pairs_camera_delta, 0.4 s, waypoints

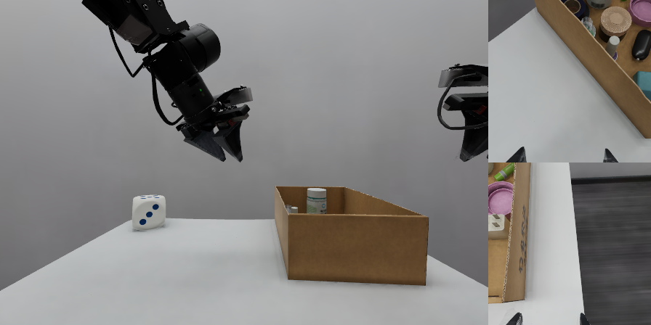R 326 -12 274, 6 75 66, 100 -1 -9, 27. L -28 -13 378, 46 74 50, 73 0 -68, 40. Camera 194, -1 -100 -3

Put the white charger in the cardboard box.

R: position x=-1 y=+0 z=+0 rotation rx=+0.0 ry=-0.4 rz=-0.2 grip=+1 | L: position x=-16 y=+0 z=+0 rotation rx=-0.2 ry=-2.2 rz=+0.7 grip=+1
